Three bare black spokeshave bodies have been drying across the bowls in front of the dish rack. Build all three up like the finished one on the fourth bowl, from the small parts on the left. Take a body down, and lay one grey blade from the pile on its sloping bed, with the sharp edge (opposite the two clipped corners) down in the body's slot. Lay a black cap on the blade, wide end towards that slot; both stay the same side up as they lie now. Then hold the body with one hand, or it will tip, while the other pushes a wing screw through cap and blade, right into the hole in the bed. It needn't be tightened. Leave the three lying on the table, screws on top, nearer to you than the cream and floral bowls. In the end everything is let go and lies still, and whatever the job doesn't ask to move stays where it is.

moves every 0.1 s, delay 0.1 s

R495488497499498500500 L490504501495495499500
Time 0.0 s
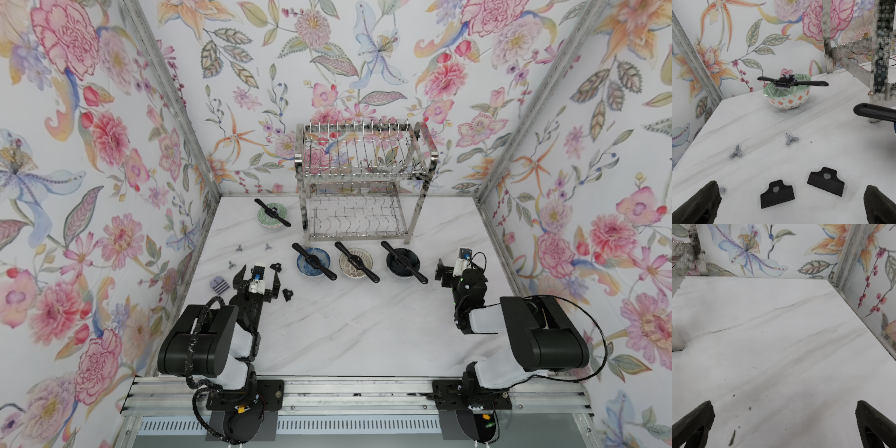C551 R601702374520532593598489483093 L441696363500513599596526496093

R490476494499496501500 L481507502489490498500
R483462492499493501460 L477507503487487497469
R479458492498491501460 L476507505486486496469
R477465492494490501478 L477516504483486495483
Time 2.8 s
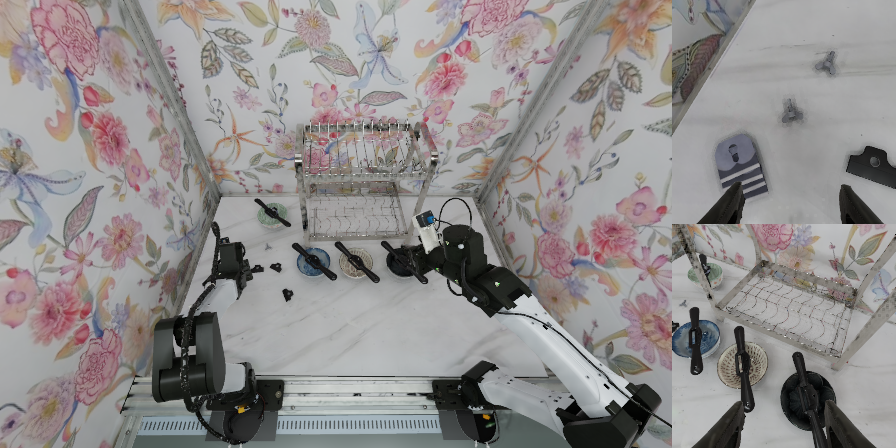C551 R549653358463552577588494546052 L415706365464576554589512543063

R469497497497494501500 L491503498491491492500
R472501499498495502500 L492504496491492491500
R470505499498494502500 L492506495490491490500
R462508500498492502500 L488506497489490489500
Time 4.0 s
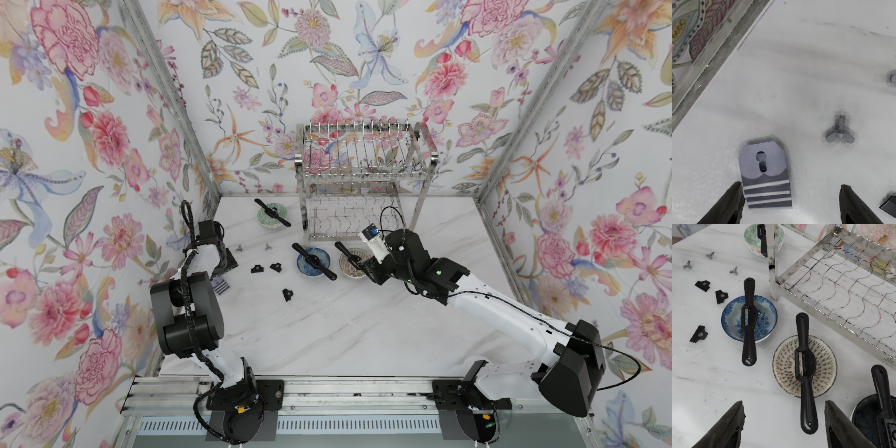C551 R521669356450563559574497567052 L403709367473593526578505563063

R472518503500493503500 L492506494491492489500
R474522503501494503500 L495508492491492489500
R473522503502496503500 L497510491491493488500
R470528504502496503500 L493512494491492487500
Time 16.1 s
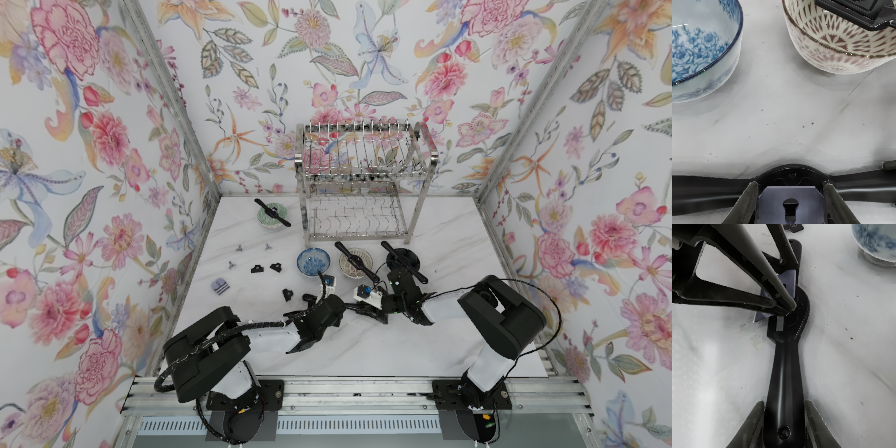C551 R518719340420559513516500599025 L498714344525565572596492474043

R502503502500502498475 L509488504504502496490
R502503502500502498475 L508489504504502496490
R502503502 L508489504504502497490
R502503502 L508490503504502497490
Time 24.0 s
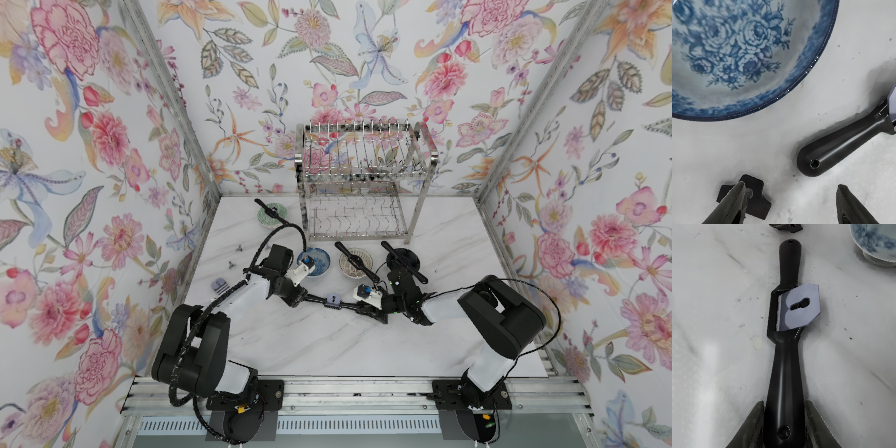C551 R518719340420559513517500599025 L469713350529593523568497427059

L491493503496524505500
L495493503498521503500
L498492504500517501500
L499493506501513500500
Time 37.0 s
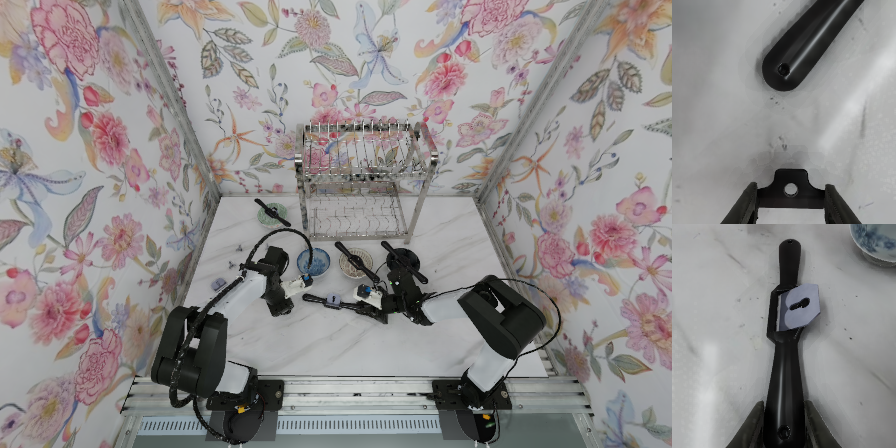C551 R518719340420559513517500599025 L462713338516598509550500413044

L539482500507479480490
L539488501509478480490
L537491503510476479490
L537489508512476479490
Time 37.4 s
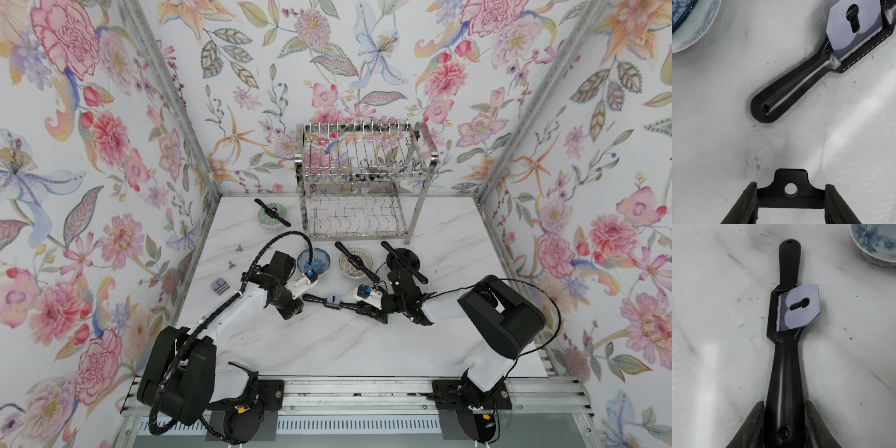C551 R518719340420559513517500599025 L473710336528594521566497425044

L536487512514475479490
L536485516516474480490
L534485518518473482490
L534483520520472482490
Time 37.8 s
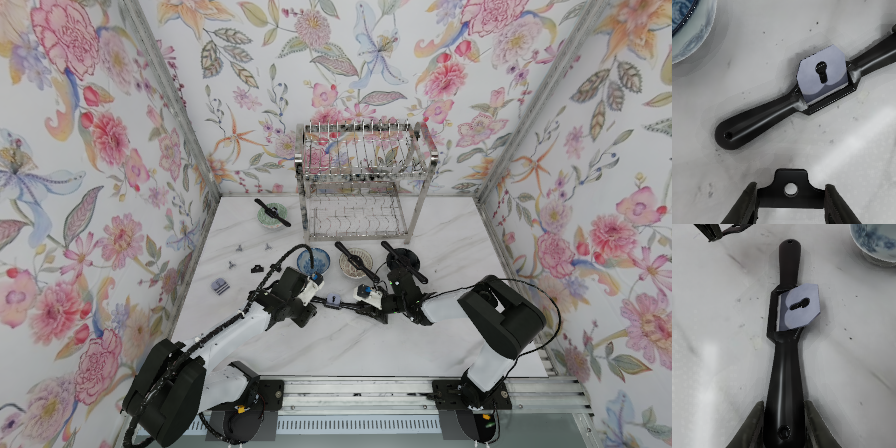C551 R518719340420559513517500599025 L482711335535588533577493437044

L533481521521471482490
L532479523521471483490
L530479524520473484490
L524481523518475486490
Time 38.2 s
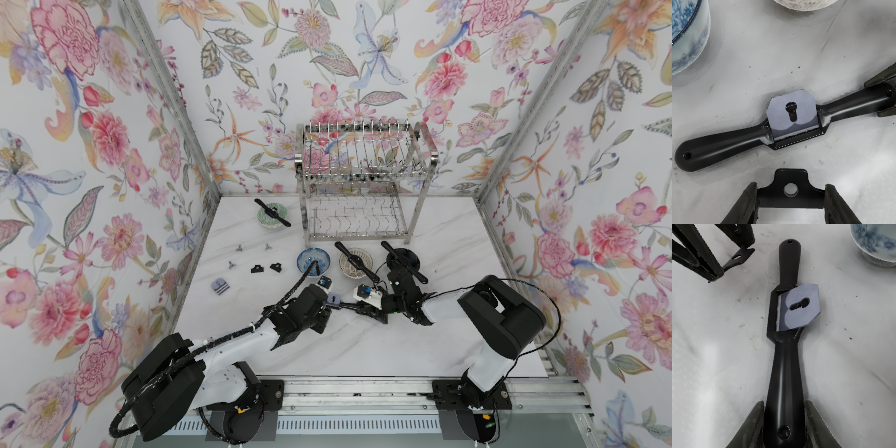C551 R518719340420559513517500599025 L493711335535579551587493452044

L516486522515480488490
L510489520513484489490
L507492518511488491490
L506493514510491493490
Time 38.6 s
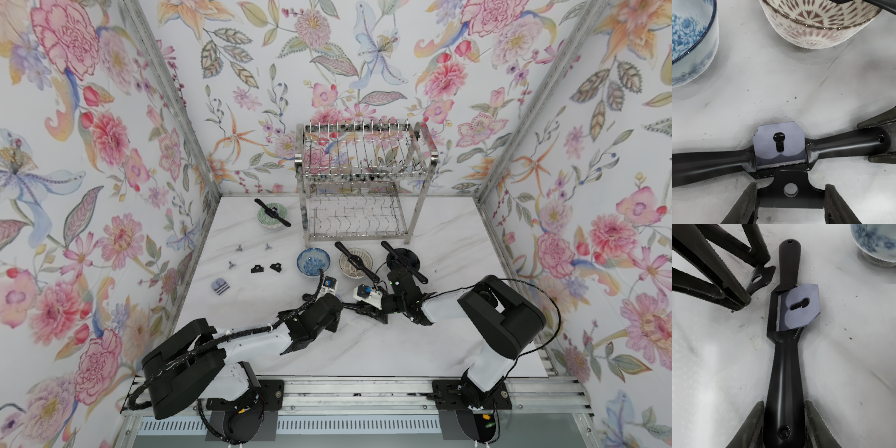C551 R518719340420559513517500599025 L498711338530571563593491465044

L505493512508494494490
L504494511507496494490
L503496510506497495490
L502498509506497495490
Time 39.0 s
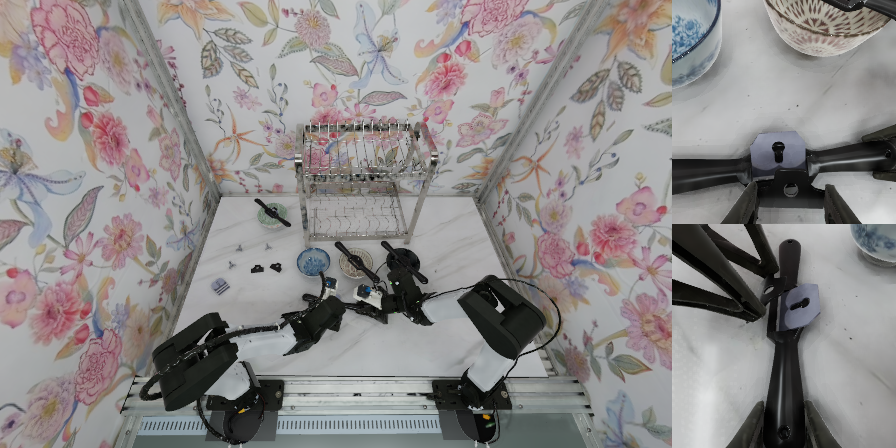C551 R518719340420559513517500599025 L499713340529569566594491468044

L502495509505497496490
L502492508505497496490
L502489508505498496490
L503488507505498496490
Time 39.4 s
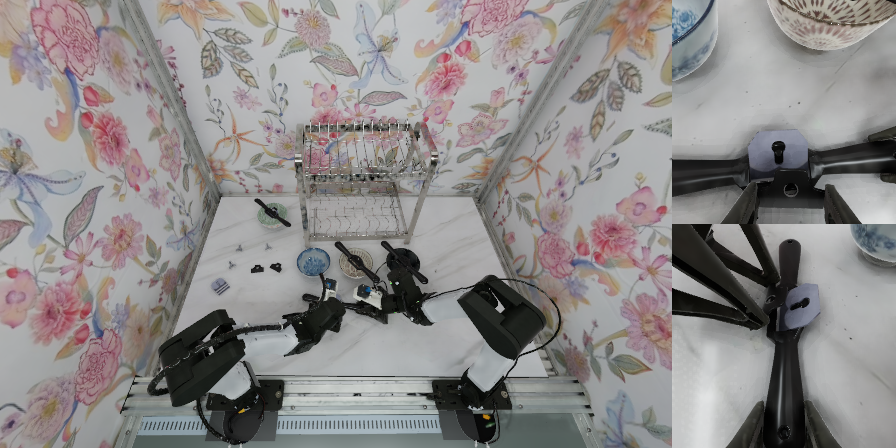C551 R518719340420559513517500599025 L499715340529569567594490468044

L502489507505498496490
L502489507505498496490
L502490506505498496490
L500493504503498497490
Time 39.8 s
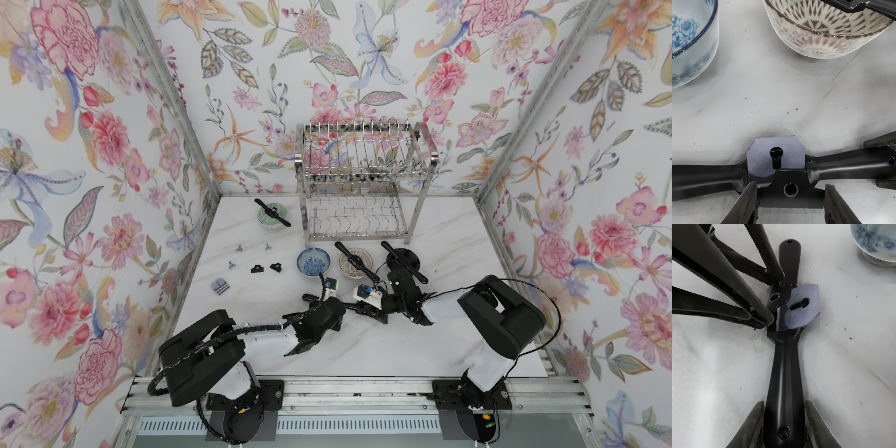C551 R518719340420559513517500599025 L500714341530567568594489469044

L499495502
L499497501
L499497501
L500498500
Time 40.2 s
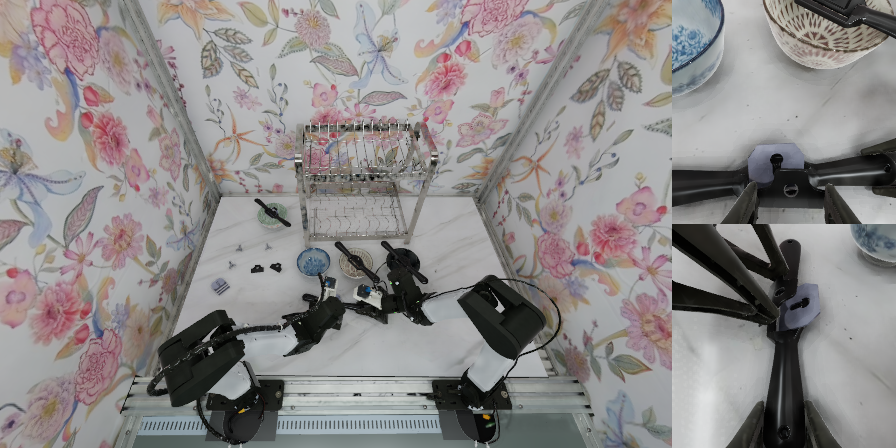C551 R518719340420559513517500599025 L500713342530565570595488470044

hold
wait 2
L501505504
L501508508
L502509508499501501490
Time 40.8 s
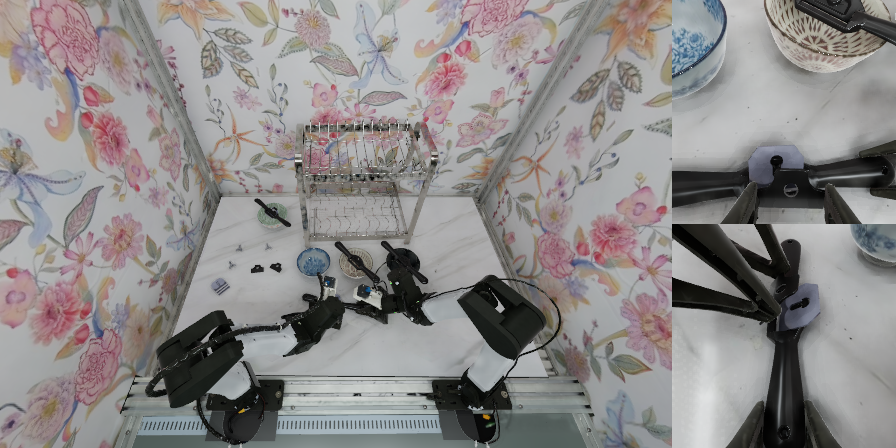C551 R518719340420559513517500599025 L500712342530564571595487471044

L503512504
L505511501499503501490
L506511500499504500490
L504512499498504501490
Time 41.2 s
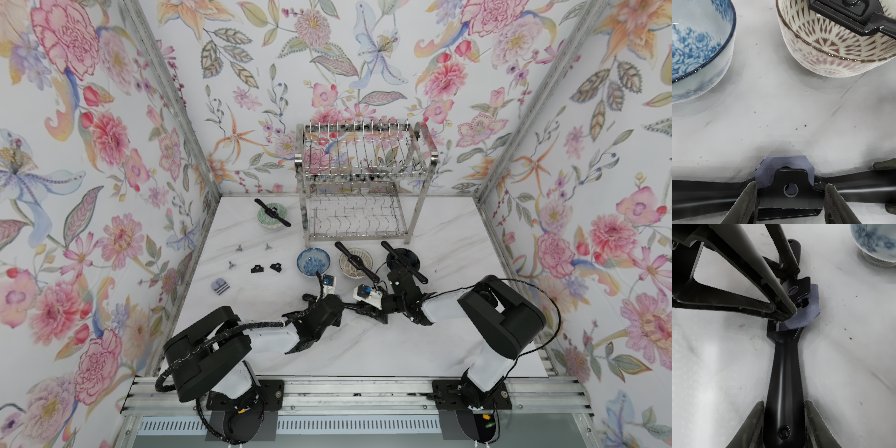C551 R518719340420559513517500599025 L500714345529564571595487473044

L501511498498504501490
L501509498498504501490
L500508498498504501490
L499507498499504501490
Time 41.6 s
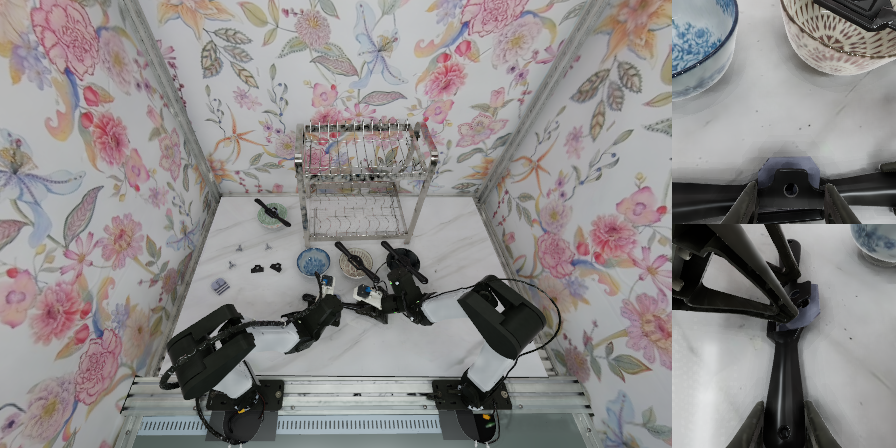C551 R518719340420559513517500599025 L499715345529564571595487473044

L498507498499504502490
L497507498499504502490
L497506498498503503490
L497506498498502503490
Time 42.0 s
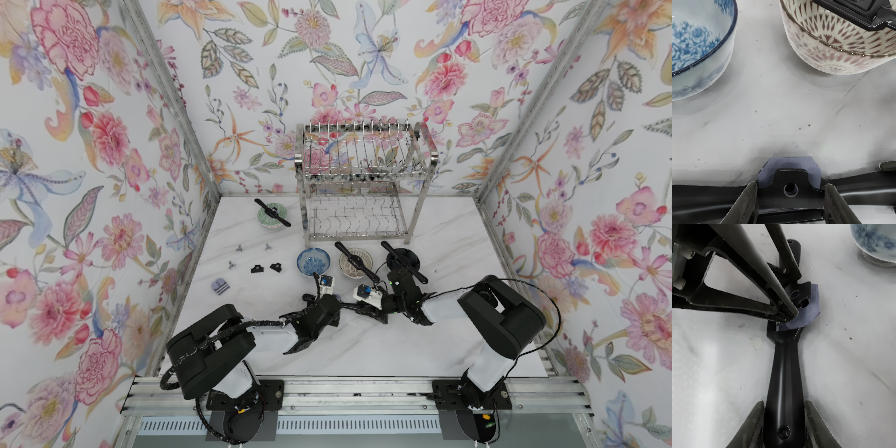C551 R518719340420559513517500599025 L499715345531563571595485471044

L497506498498502503490
L497506498499502503490
L496506498499502503490
L496505498499502503490
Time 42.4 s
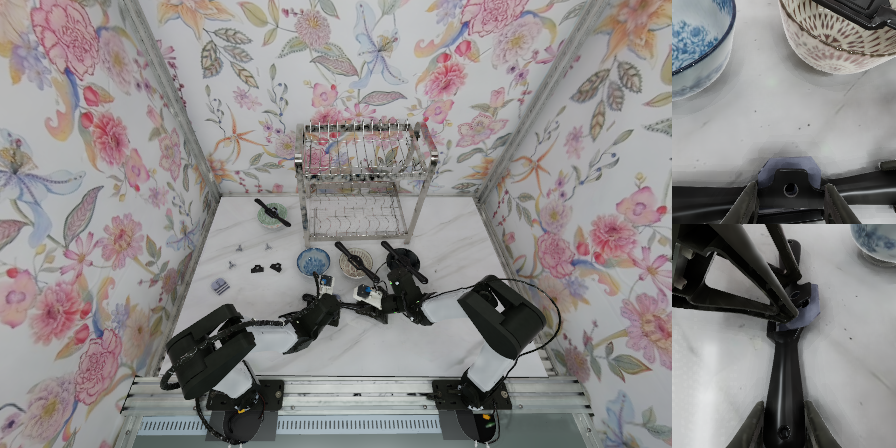C551 R518719340420559513517500599025 L499716345532563570594485470044

L497505498499501503490
L497504499499500503490
L496504499
L496504499
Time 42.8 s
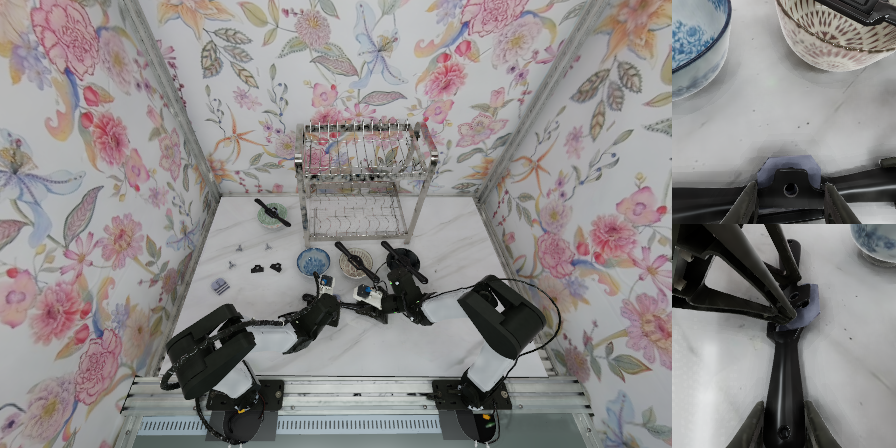C551 R518719340420559513517500599025 L499716345533564570594486469044

L497504499
L497504499
L497504499
L497503499
L497503499
L497503499
L497503499
L497502500
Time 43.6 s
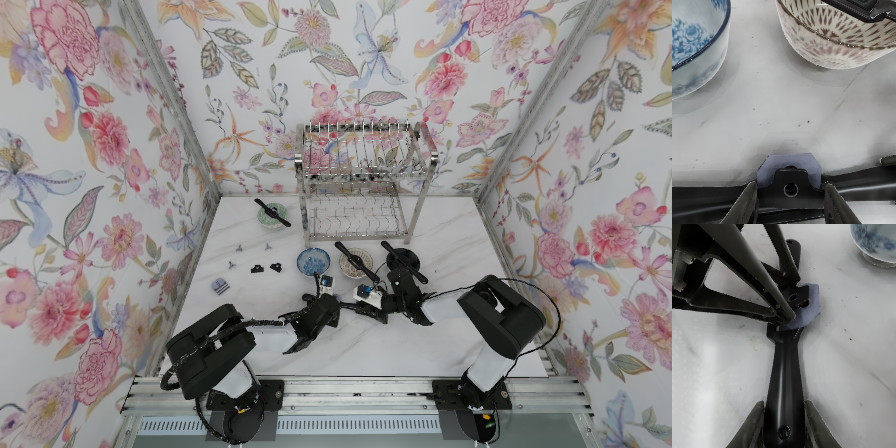C551 R518719340420559514516500599025 L499716345532564570594486469044

L497502500
L497502500
L498502500
L498502500
L498502500
L499501500500500501514
L500501500500500500512
L500501500500500500509
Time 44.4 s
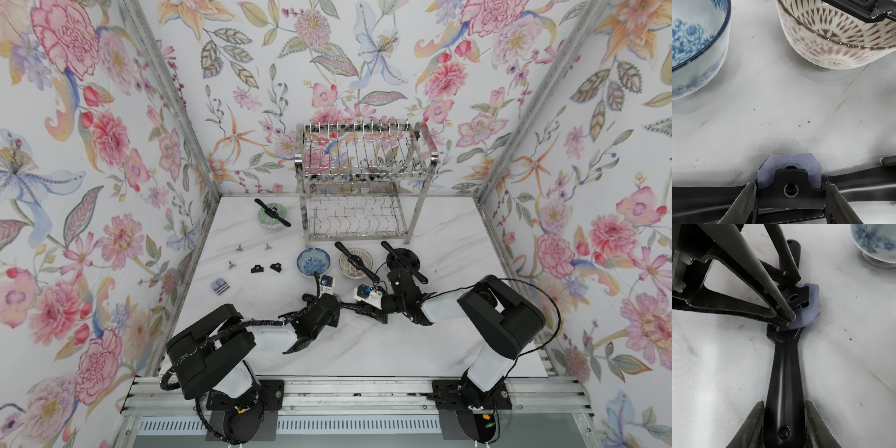C551 R518719340420559514516500599025 L498716345531564571595488470054

L502502498
L504495496498502498500
L505488494498503498500
L498476497499501498500
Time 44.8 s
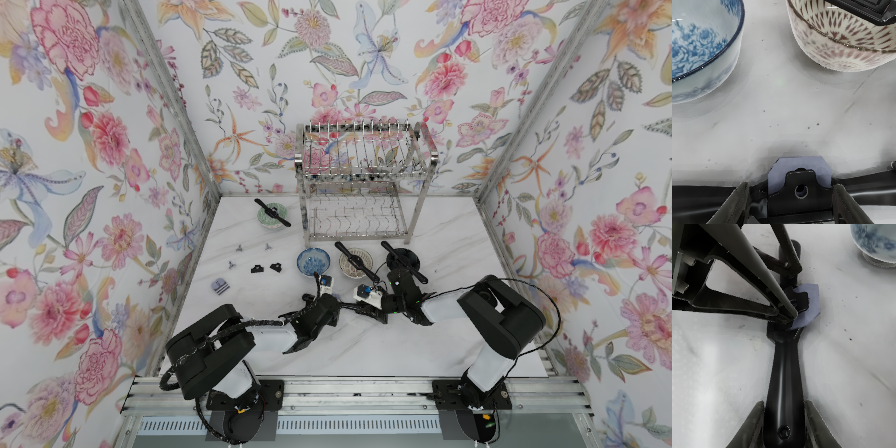C551 R518719340420559514516500599025 L497716345529564571595490471054

L494465502500499497500
L491457515503496495486
L492453526505495493486
L490455532506495493492
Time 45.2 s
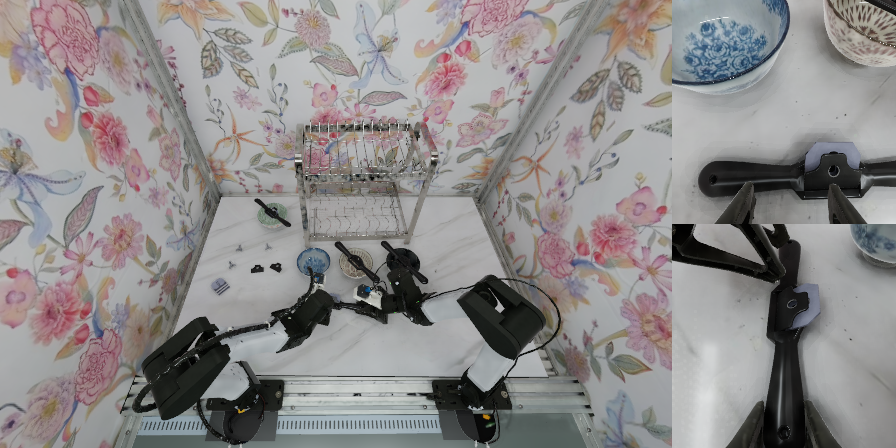C551 R518719340420559514516500599025 L488710346519569570598494479041

L498464525505498493500
L500465525506499493500
L500464529507499492500
L495461537509497492500
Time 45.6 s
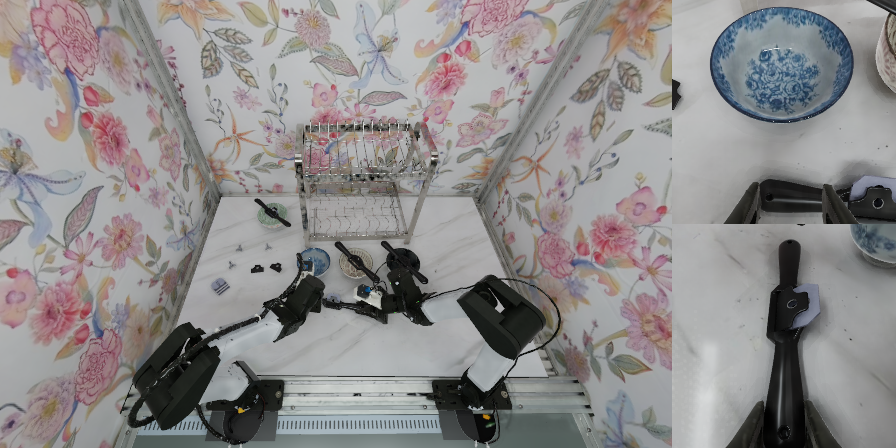C551 R518719340420559514516500599025 L480707351510570570599498488041

L502463532509500491500
L503466533510500492500
L500470536509499493500
L493470542509496493500
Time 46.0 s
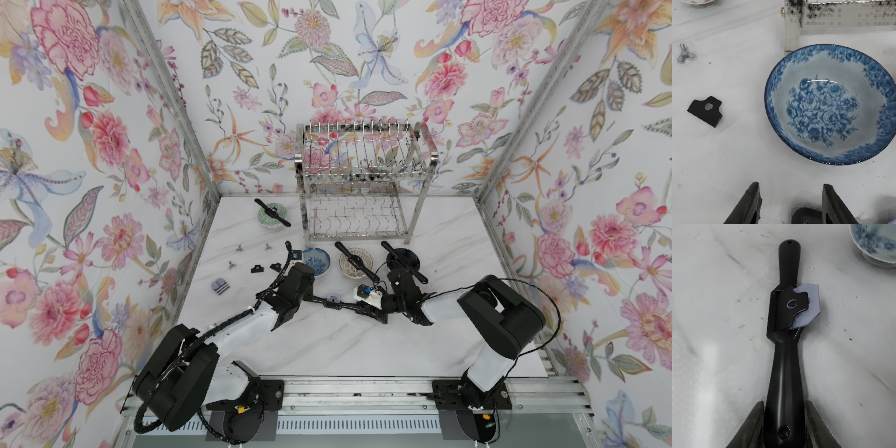C551 R518719340420559514516500599025 L472704359503570572600499497041

L500471537510499493500
L500473537511499493500
L498475540511498494500
L492475548512496494500
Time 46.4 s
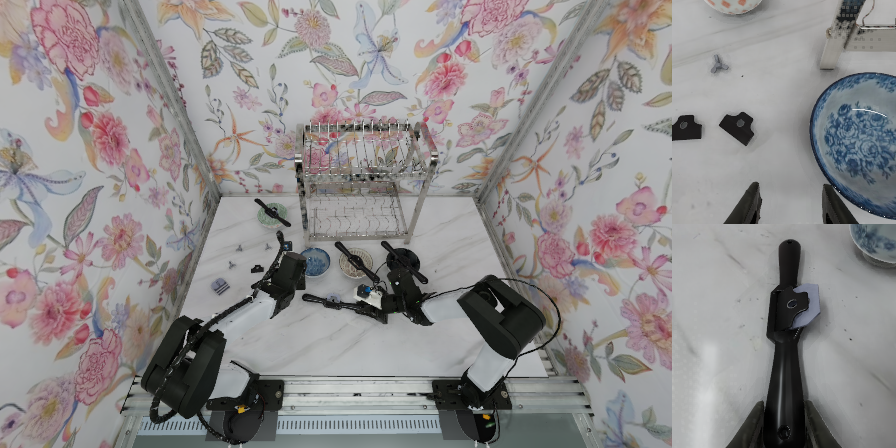C551 R518719340420559514516500599025 L463703365494570571600502507041

L499471544513498493500
L499472545515498493500
L497475547515497494500
L490478553515495495500
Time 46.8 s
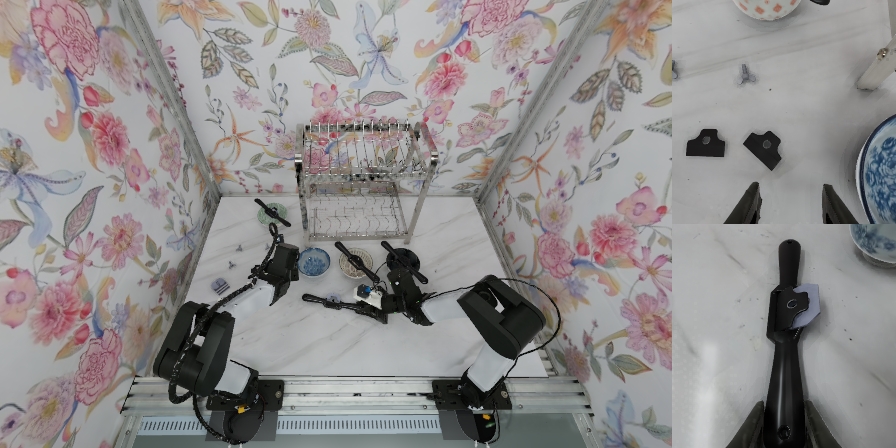C551 R518719340420559514516500599025 L456705372486571569599504516041

L496476547515497495500
L495476547516497496500
L493479549517496497500
L486483554517494497500
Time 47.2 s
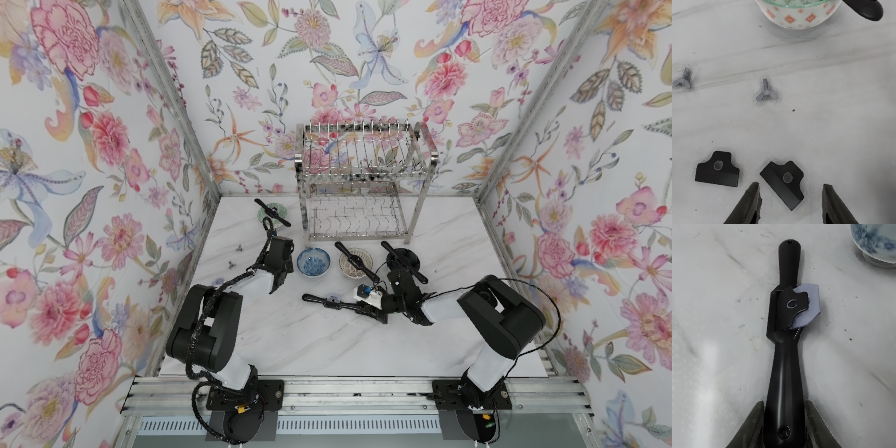C551 R518719340420559514516500599025 L449708380479571567597506524041

L492481547516496497500
L495480545517498497500
L498479544517499497500
L497482545517499497500
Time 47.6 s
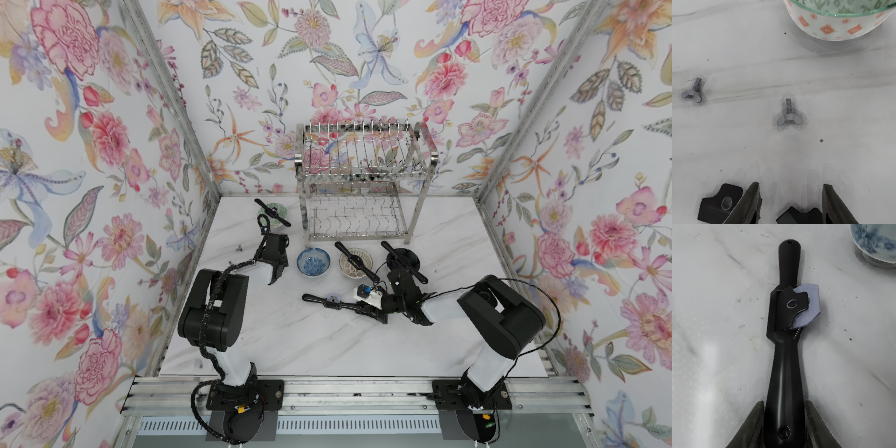C551 R518719340420559514516500599025 L442713386472571565595508532041

L497482542516499497500
L501479538516500497500
L504477537517501497500
L506477535517501497500
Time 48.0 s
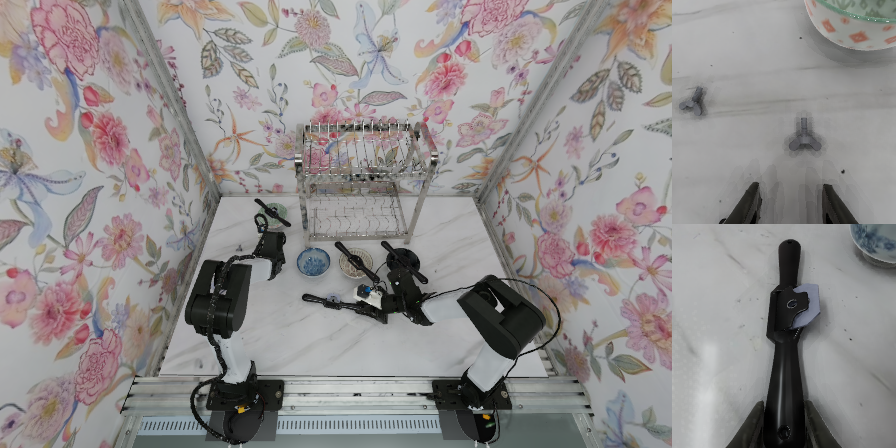C551 R518719340420559514516500599025 L438716390469570564593508536041

L506478534516502497500
L506478533515502497500
L506478533516501497500
L506478533516501497500
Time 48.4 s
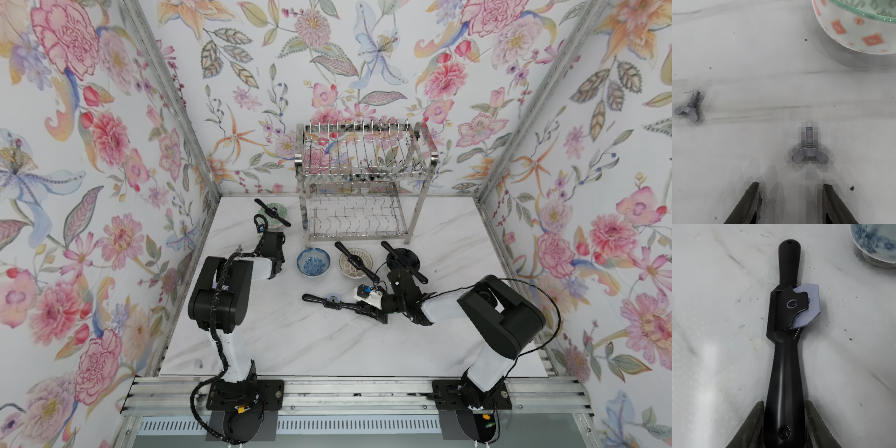C551 R518719340420559514516500599025 L436718392468569564592509537041

L507478531515502497500
L508475530515502497500
L509475528514503497500
L510475527514503497500
